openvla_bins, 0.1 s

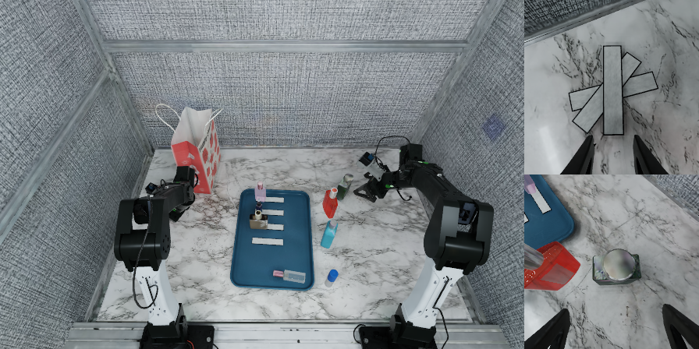R 353 33 965, -52 12 84, 62 -63 47, 85. L -334 132 1000, -52 33 79, 41 -72 56, 37. Camera 896, -1 -63 -78

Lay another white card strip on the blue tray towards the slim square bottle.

128 127 130 128 128 128 229 128 128 128 128 128 128 98
